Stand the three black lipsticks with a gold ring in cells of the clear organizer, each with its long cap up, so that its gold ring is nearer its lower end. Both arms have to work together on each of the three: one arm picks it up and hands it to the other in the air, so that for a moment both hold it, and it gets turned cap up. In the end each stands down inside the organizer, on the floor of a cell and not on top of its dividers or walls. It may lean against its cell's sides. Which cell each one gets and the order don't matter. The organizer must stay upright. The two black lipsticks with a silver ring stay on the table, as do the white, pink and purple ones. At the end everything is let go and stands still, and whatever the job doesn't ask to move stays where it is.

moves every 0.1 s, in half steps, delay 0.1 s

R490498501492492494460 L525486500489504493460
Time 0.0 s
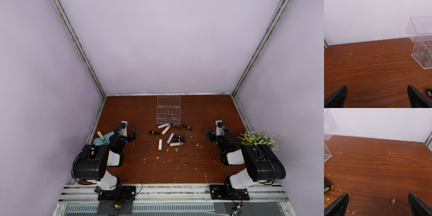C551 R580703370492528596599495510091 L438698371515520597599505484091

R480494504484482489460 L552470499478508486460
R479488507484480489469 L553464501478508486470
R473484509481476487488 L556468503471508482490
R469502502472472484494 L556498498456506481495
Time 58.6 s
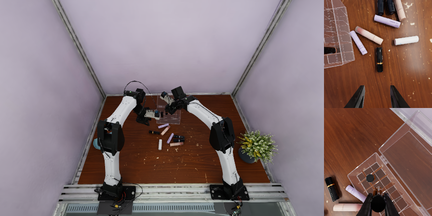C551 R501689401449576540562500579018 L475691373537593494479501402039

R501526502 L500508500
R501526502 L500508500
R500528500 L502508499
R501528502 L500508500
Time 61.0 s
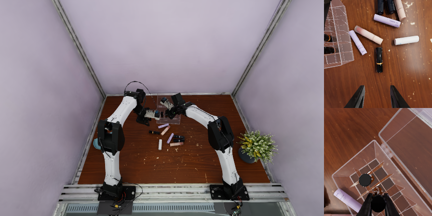C551 R501702401448575541562500579018 L475692373536593493479501402039

R506516498
R506516498
R506514498
R506514498
R506514498
R506514498
R506514498
R504512499
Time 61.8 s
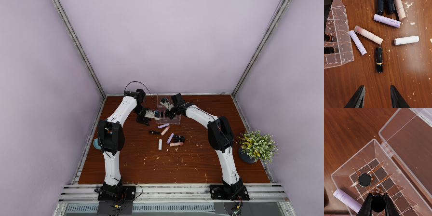C551 R501703401449576541562500579018 L475692373536593493479501402039

R500504500
hold
hold
hold
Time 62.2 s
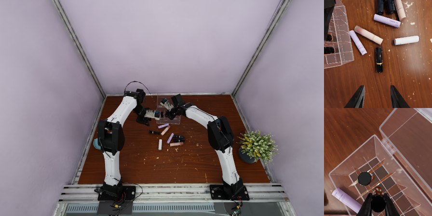C551 R502704401449576540562500579018 L475692373536593493479501402039

hold
R500502500
R500504500
R500504500501500502514
R499504498500498500510
R499504498500498500509
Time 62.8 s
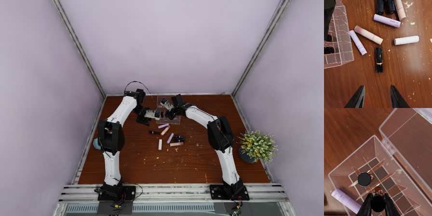C551 R502705401448575541562500579023 L475692373536593493479501402039

hold
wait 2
R503484497 L501526496503496514500
R504468494 L503550491504492530500
R511446488 L503566491506490538500
